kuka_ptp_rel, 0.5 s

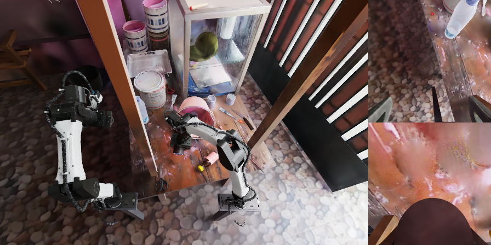R joints 46 117 96 -65 -9 50, 261 0 75, -8 15 -98, -7 -99 -15, 60. L joints 12 78 99 -83 7 12, 281 347 304, 48 -3 -88, -3 -100 1, 93. Camera -172 -15 973, 56 -1 -83, 1 -100 2

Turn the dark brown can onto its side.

R: PTP_REL {A1 -1.20, A2 3.26, A3 -0.08, A4 -0.85, A5 -2.40, A6 1.32}
R: GRIP(17.9)
L: GRIP(93.8)
